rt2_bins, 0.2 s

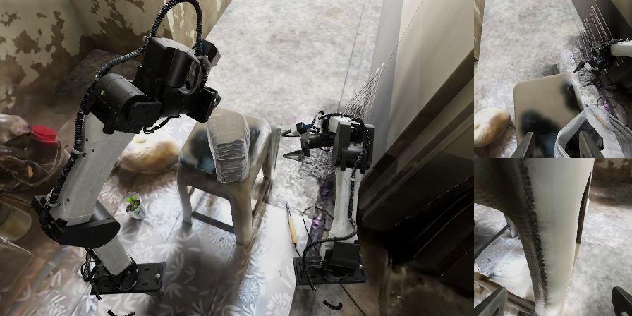R 464 -230 328, 9 95 -30, 100 -8 4, 93. L 317 23 763, 65 -43 -62, -58 -82 -3, 39. Camera -128 -29 1219, 52 -1 -85, -4 -100 -1

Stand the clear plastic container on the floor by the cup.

0 128 128 128 128 128 128 1 115 117 131 126 127 100 146
